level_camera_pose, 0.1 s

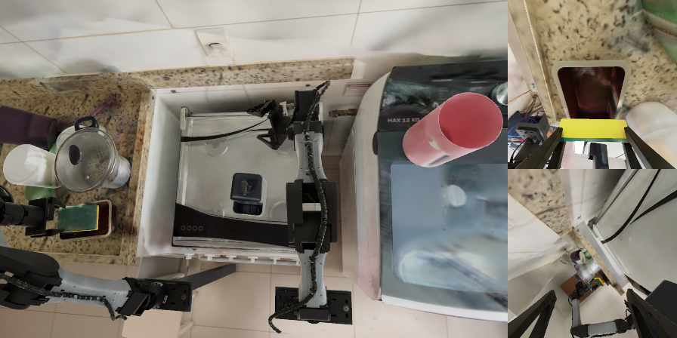R -134 840 342, -89 39 25, 19 80 -57, 92. L -735 829 66, 10 99 -2, -10 3 99, 68. Camera 937, -16 96 23, 99 16 0
R466710336411539525519580443092 L316707266510599498490503599068

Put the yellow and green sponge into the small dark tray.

R466710336411539525519580443093 L315716266509600498489503599062
